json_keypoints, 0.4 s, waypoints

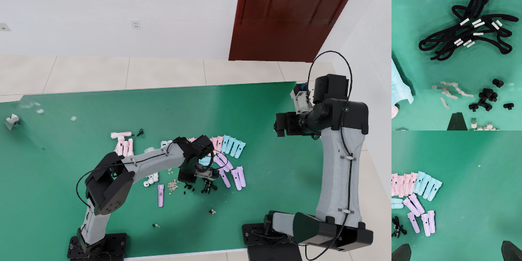R 270 -354 315, 45 1 -89, -1 -100 -2, 92. L 229 -29 41, 3 -4 -100, -97 23 -4, 1. Camera -85 -31 900, 52 -3 -85, -7 -100 0
{"right": {"points": [215.3, -356.1, 421.7, 270.3, -298.3, 316.0, 269.1, -410.5, 313.6]}, "left": {"points": [225.0, -23.8, 160.9, 218.2, -26.5, 40.7, 239.1, -31.4, 41.5]}}

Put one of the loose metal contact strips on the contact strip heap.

{"right": {"points": [215.3, -356.1, 421.9, 270.3, -298.2, 316.2, 269.2, -410.4, 313.8]}, "left": {"points": [248.9, -36.8, 155.5, 241.5, -36.9, 35.3, 260.6, -43.0, 35.8]}}
